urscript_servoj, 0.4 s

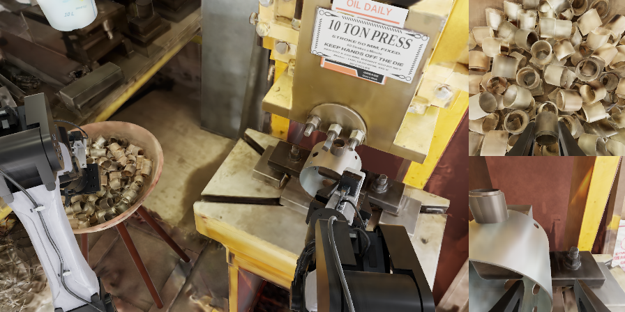R joints 22 109 28 76 25 0, 423 -90 121, 99 -5 -9, -5 -100 2, 53. L joints 49 118 53 8 8 11, 293 500 -49, 44 30 -85, 58 -82 1, 25. Camera -87 -100 757, 59 30 -76, 45 -89 0
servoj([0.3916, 1.8940, 0.4929, 1.3194, 0.4318, 0.0064]) # right
rq_move(109) # right
servoj([0.8609, 2.0628, 0.9245, 0.1327, 0.1453, 0.1921]) # left
rq_move(186) # left

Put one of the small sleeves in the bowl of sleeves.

servoj([0.3896, 1.8857, 0.4924, 1.3312, 0.4294, 0.0098]) # right
rq_move(108) # right
servoj([0.8607, 2.0617, 0.9312, 0.1395, 0.1481, 0.1914]) # left
rq_move(226) # left
